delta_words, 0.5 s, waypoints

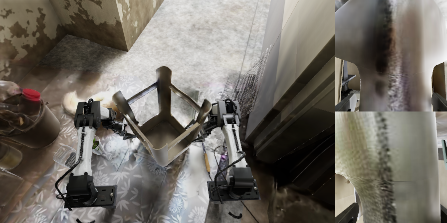R 117 1053 477, -91 26 -33, 34 -1 -94, 93. L -208 1063 519, 93 36 -4, 3 3 100, 93. Camera 1219, -1 85 52, 100 1 0

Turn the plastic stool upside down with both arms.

R right 35 up 11 away 11 ccw 1 tipright 3 open 1 L left 29 up 12 away 2 cw 1 tipleft 1 open 1
